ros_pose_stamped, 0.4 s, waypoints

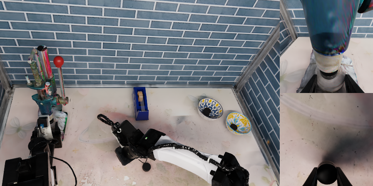R 382 84 31, 31 19 -93, 51 -86 0, 33. L 501 372 60, 98 3 -21, 3 -100 0, 49. Camera 3 194 888, 61 -19 -77, -12 -98 14
right_pose: {position: {x: 0.3817, y: 0.0843, z: 0.0309}, orientation: {x: -0.948, y: -0.259, z: -0.179, w: 0.050}}
right_gripper: {position: 0.0331}
left_pose: {position: {x: 0.5008, y: 0.3721, z: 0.0598}, orientation: {x: -0.777, y: -0.014, z: -0.629, w: 0.010}}
left_gripper: {position: 0.0495}

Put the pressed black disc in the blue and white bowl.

right_pose: {position: {x: 0.4014, y: -0.0071, z: 0.0946}, orientation: {x: -0.966, y: -0.178, z: -0.185, w: 0.033}}
right_gripper: {position: 0.0196}
left_pose: {position: {x: 0.4370, y: 0.3607, z: 0.1038}, orientation: {x: -0.782, y: -0.012, z: -0.623, w: 0.007}}
left_gripper: {position: 0.0500}
